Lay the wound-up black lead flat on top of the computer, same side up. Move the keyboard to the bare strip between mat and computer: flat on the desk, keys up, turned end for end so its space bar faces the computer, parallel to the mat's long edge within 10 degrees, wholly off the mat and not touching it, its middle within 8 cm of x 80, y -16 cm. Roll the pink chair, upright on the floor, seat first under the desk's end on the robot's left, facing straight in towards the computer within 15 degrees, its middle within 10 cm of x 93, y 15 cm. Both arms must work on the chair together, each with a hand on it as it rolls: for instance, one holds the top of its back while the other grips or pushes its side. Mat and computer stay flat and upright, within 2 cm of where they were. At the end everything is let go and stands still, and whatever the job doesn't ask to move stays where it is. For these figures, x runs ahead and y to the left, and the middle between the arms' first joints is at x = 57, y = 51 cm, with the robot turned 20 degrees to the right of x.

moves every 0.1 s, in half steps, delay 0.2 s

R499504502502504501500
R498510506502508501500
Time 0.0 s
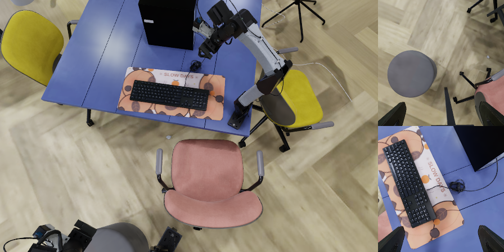C570 R521695412458586527553499585092 L407699220460589523553501585092

R495520513506522502500
R493526519509532503500
R496534522513544505500
R501536526515552505500
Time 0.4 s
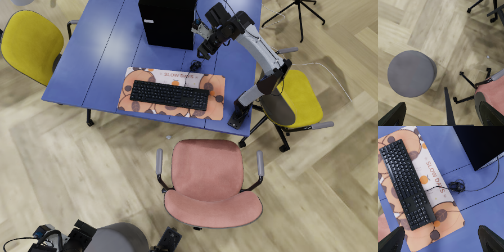C570 R519699413459587529556499583092 L407699220460589523553501585092

R504536529516558504500
R505536534518562504500
R504534536519564507500
R505536538519564507500
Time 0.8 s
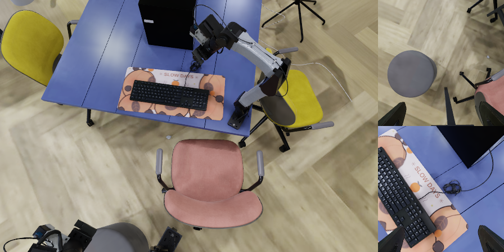C570 R517707416466584542571494570092 L407699220460589523553501585092

R505536540519564507500
R502540541519564505500
R502544541518564504500
R501542539519564505500
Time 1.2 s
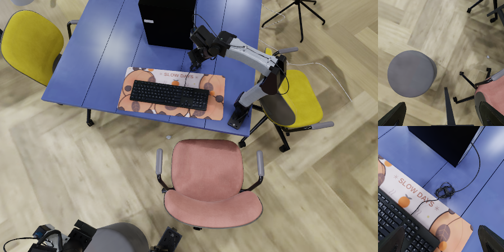C570 R515715420479580556587490548092 L407699220460589523553501585092

R500540540523564508500
R499538538524562509500
R499538538525562507500
R497536537525562507500
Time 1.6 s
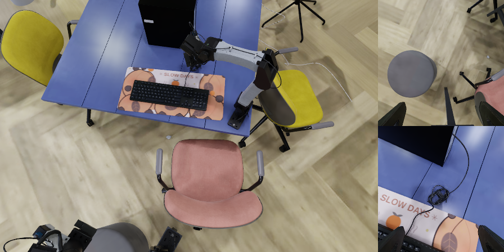C570 R514725425497577564597487521092 L407699220460589523553501585092

R495534538526562509500
R490524539529560513500
R483514541533558516500
R479514539533558516500
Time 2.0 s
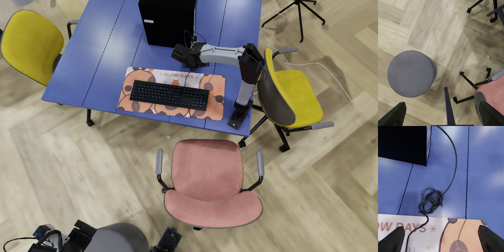C570 R514736429519572566598482492092 L407699220460589523553501585092

R478516539533556516500
R478516537534552517500
R480506531530542517500
R483502530528536516500
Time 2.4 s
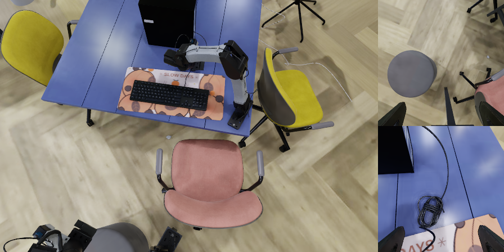C570 R513744433537567565592483465092 L407699220460589523553501585092

R484498528527530514500
R484500526524526511500
R487498523522522510500
R487496525520518509500
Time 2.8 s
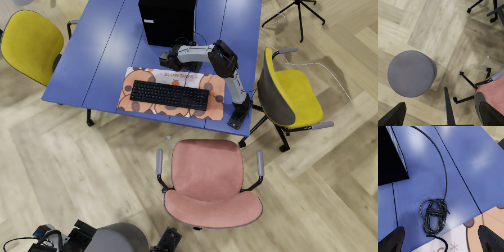C570 R511748435546563563585489449092 L407699220460589523553501585092

R489496524518518509500
R491500526517518506500
R492498523515514505500
R493496521515512505500
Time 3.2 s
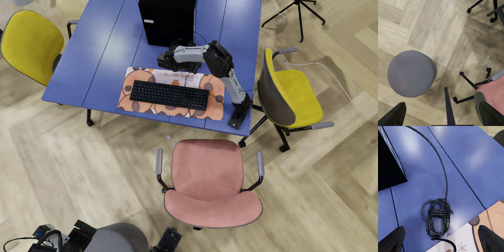C570 R510750436551561561580492441092 L407699220460589523553501585092

R493492519514510503500
R493490519514508503500
R493490519512506502500
R494488517511502504500
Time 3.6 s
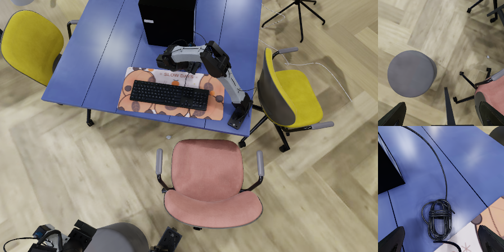C570 R510751437554560559577494436092 L407699220460589523553501585092

R493486519511502504500
R494488517510502501500
R494488517510502501500
R494488517510500501500
R494488517510500501500
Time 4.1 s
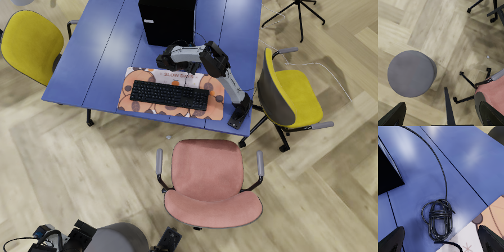C570 R510751437554560559576495435092 L407699220460589523553501585092

R496488516510500501500
R496488518510500501500
R496488516510500501500
R496488516510500501500
R496488516510500501500
R496488516510500501500
R496488516510500501500
R495490513508500501500
R494492511506502502500
R493494508
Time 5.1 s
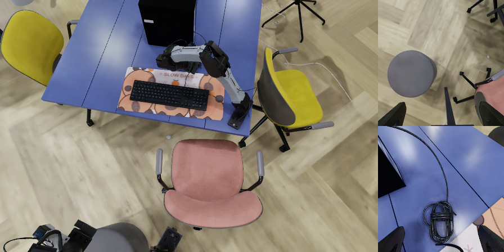C570 R510751438554559560576496435092 L407699220460589523553501585092

R494498506
hold
hold
hold
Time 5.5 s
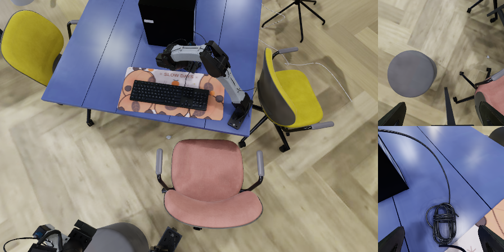C570 R509750439554558561576498435092 L407699220460589523553501585092

hold
hold
hold
hold
hold
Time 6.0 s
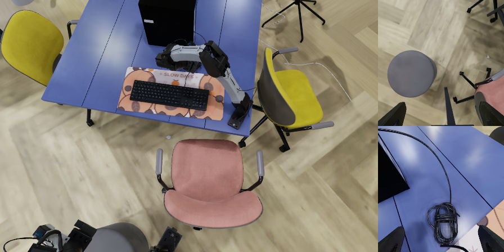C570 R509750439554558561576499435092 L407699220460589523553501585092

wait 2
R502502494500494500500
R503504492500490500500
R507512479499480497500
R510508467499468497500
R515516482499470497500
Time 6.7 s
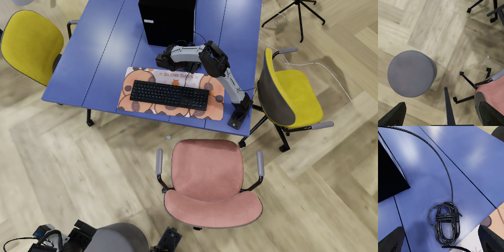C570 R509753439553558562576500435092 L407699220460589523553501585092

R517520495498472495500
R520518503497480490500
R523520502494486487500
R520514509496492492500
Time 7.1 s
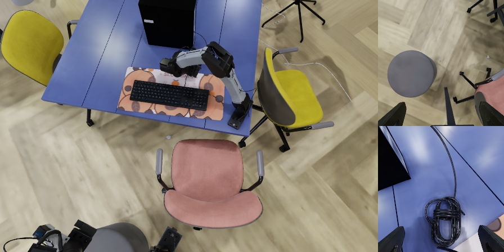C570 R510759438544558568583502445092 L407699220460589523553501585092

R517514511499494497500
R517518506498496495500
R516516502498496495500
R515518501498496495500
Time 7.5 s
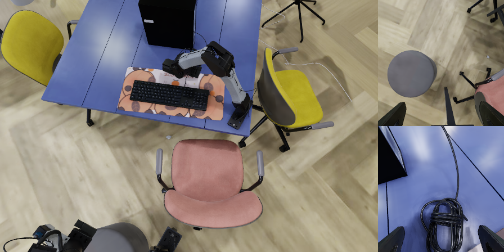C570 R512763440543558569585500447092 L407699220460589523553501585092

R515522499496496494500
R516518497496496492500
R516522497496496492500
R516526497496496492500
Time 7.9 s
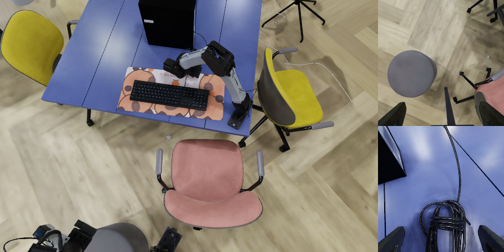C570 R512764442542558570585502448092 L407699220460589523553501585092

R517526495496496492500
R517520493496496492500
R515514493496498492500
R513512494496498492460
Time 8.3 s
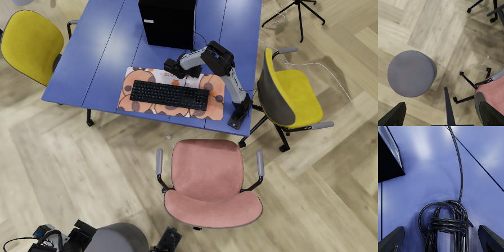C570 R512766442541558570585502448092 L407699220460589523553501585092

R513510494496498494460
R510508495496498494460
R510508495496498494460
R508508495497498497460
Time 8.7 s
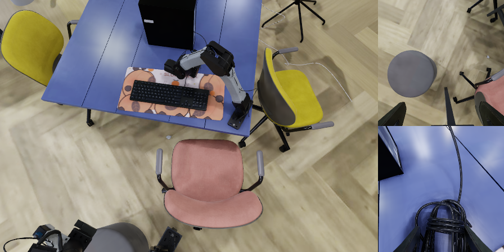C570 R513767442542558570585501448050 L407699220460589523553501585092

R508508495497498497460
R508508495498498495460
R509508493498496495490
R508508495498496495490
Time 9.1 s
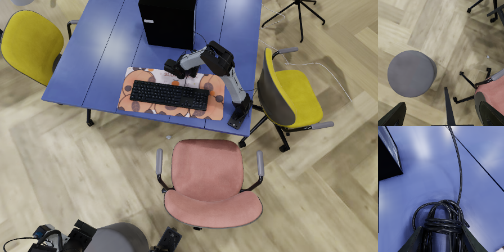C570 R513767442542558570585501448046 L407699220460589523553501585092

R511508493496498494490
R511508493496498494490
R509508493498498495490
R508508495
R508508495
R508508495498498495490
R508508495498498495490
R508508495497498497490
R508508495
R509508493498498495490
R509508493496498494490
R508508495498498495490
R508508495
R508508495
R508508495497498497490
R508508495497498497490
R509508493496498494490
R509508493496498494490
R508508495
R508508495
R508508495
R508508495
R508508495
R508494495
R508482495
R506446496497496497490
R501410498499494502490
R488368509502480507490
R478336520505468515490
R479328524504456512490
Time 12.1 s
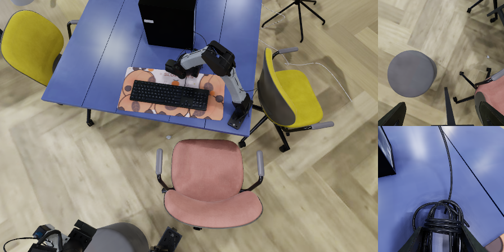C570 R516763441545558568586492450046 L407699220460589523553501585092

R487338519501448503490
R493356512496444492490
R492362510495440490490
R488362509495438492490
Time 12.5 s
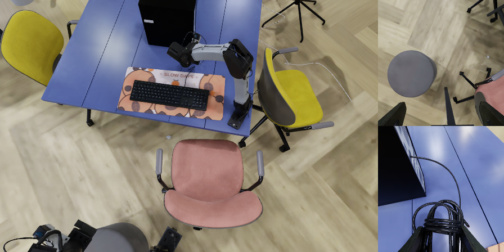C570 R513737445526558578594502467046 L407699220460589523553501585092

R484354509498438495490
R474342512500436500490
R473332511501436504490
R473330510502434505490
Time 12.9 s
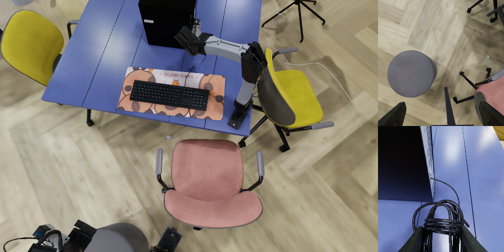C570 R513720448508560580600497492046 L407699220460589523553501585092

R472332507504434508490
R461346524504434508490
R452360540505434508490
R439408557504444508490
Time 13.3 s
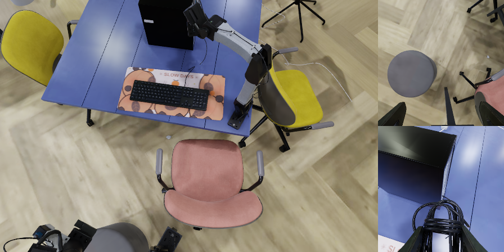C570 R512698453488562578598496518046 L407699220460589523553501585092

R432458560501450504490
R436480547499460504490
R443478547501466504490
R448466551504470508490
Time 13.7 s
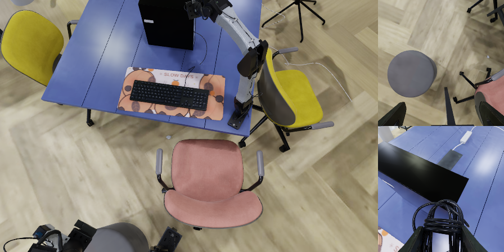C570 R506687466471561574592498538046 L407699220460589523553501585092

R453462547507474511490
R455470550509476512490
R454472545510476514490
R456472539510478514490
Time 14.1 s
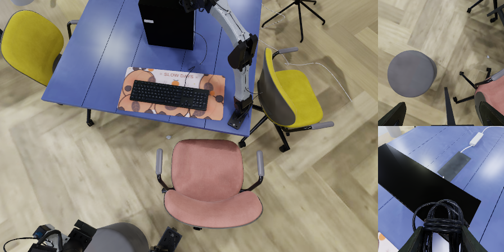C570 R501688477466562570589497546046 L407699220460589523553501585092

R465482526507480511490
R469486514505484508490
R473484505505486508490
R477482500505488508490
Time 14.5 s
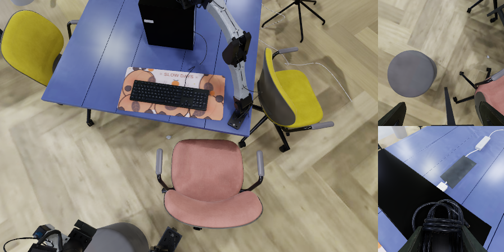C570 R497691485461562569586498551046 L407699220460589523553501585092

R481480495505488510490
R484484492503490510490
R486496491500490506490
R490494488502490507490
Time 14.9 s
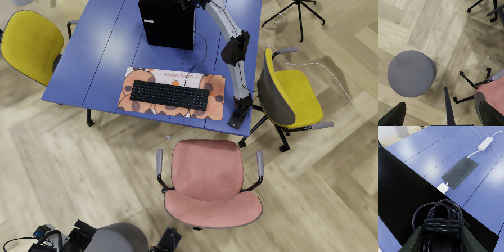C570 R495693487460561568585498552046 L407699220460589523553501585092

R490498486500490506490
R492500480498490506490
R492500480497492503490
R492500480497492503490
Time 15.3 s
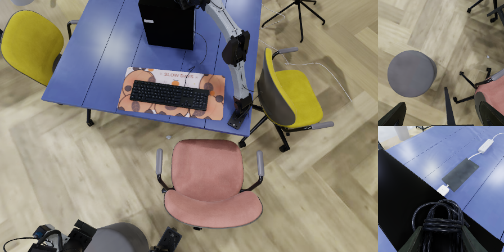C570 R494694488459559569585498553046 L407699220460589523553501585092

R492498480495492502490
R494498481495492502490
R492498480495492502490
R492498480495492502490
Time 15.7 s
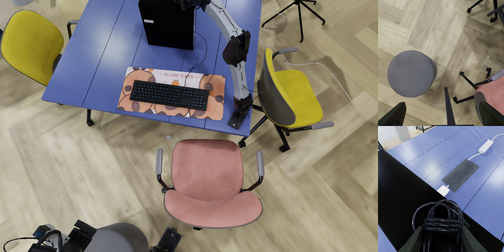C570 R494694488458559569585498553046 L407699220460589523553501585092

R494498481495492502490
R492498480495492502490
R492498480495492502490
R492498480495492502490
R492498480495492502490
R492498480495492502490
R492496482497492503490
R493496485499492504490
R493498485497492501490
R492498487497494501490
R493498489497494501490
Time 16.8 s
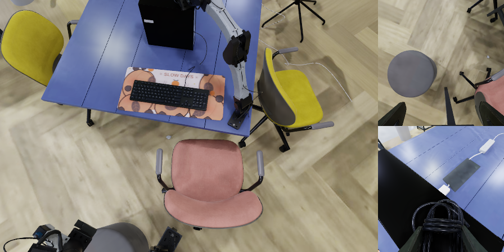C570 R494694487457559569585499553046 L407699220460589523553501585092

R493496489497494501490
R493496489499494502490
R491494490499494504490
R493498489497494501490
R493498489497494501490
R493496489499494502490
R491496490499494502490
R493498489497494501490
R493498489497494501535
R493496489499494502535
R493494491499494502528
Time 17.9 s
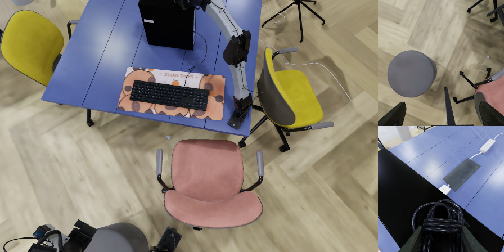C570 R494694487457560568584499554049 L407699220460589523553501585092

R491490495502494505500
R489488494502494505500
R489490494502496505500
R491488495
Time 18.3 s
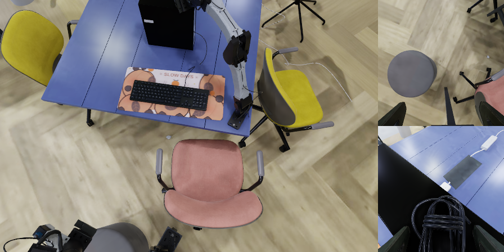C570 R495695486458561567584499554080 L407699220460589523553501585092

R497480486
R503470480
R514448462501494503500
R524428445501494503500
R526422428502490501500
R525418420504484501500
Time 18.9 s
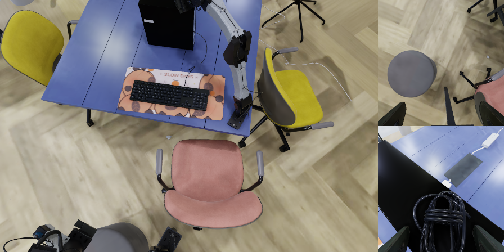C570 R496695483458564564584500554080 L407699220460589523553501585092

R520416420506482502500
R518428415504478501509
R515448412499476497509
R514464407495474496500
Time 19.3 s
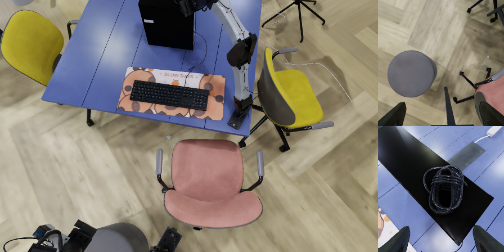C570 R502691472459571558581499558082 L407699220460589523553501585092

R503470433500478500500
R498482434498476499500
R504498425493474495500
R506506413490472492500
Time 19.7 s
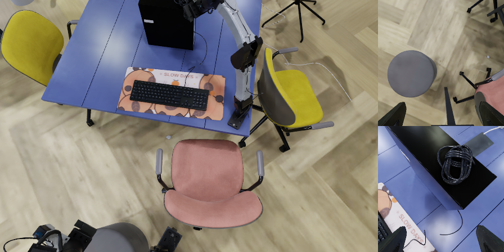C570 R506689461458576550576499565088 L407699220460589523553501585092

R504512417492472493500
R503520420494470494500
R506530425492470493500
R500514447496478499500
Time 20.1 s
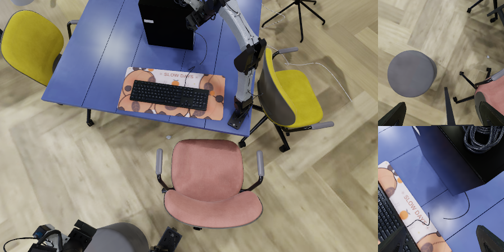C570 R509696450460584537568500573088 L407699220460589523553501585092

R497518450496478499500
R499526444494476498500
R500538436491474495500
R495518454497480501500
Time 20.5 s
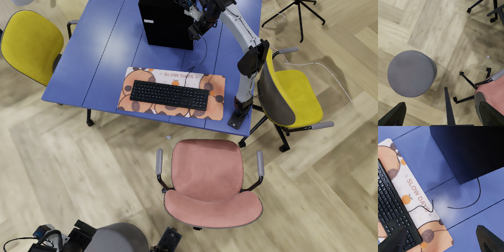C570 R512704441464589527561501579088 L407699220460589523553501585092

R495518456497480501500
R497526450496478501500
R498538442492474497500
R491520459497478501500
